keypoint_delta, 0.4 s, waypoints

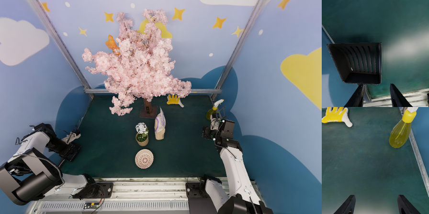R 309 648 345, 6 72 69, 100 0 -8, 65. L -547 718 232, -8 100 6, 93 9 -36, 40. Camera 805, 1 78 63, 100 -1 0

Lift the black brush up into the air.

R500500500495501500504500500 L499560498493500504501500500
